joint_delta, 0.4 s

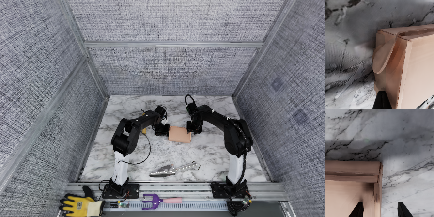R joints 25 115 88 -60 -5 33, 344 -128 47, 0 8 -100, -14 -99 -8, 42. L joints -27 119 83 -43 28 -22, 336 37 29, -7 -50 -86, -13 -86 50, 0. Camera -124 72 881, 64 0 -77, 0 -100 0

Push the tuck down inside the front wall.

R500500500500500500501 L500517501504496503500
